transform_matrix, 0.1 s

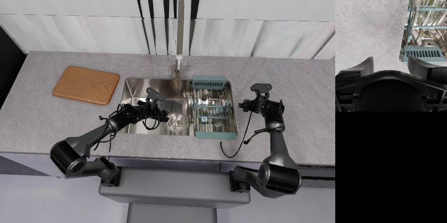R 307 -348 361, 57 2 -82, -1 100 1, 58. L 267 77 354, 50 -43 -75, 58 81 -8, 60. Camera -193 18 1177, 48 3 -87, 4 -100 -1
right matrix: -0.818 -0.014 0.575 0.307 -0.003 1.000 0.020 -0.348 -0.575 0.014 -0.818 0.361; gripper: 0.058
left matrix: -0.644 0.577 0.503 0.267 0.393 0.813 -0.430 0.077 -0.657 -0.079 -0.750 0.354; gripper: 0.060

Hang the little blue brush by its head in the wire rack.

done
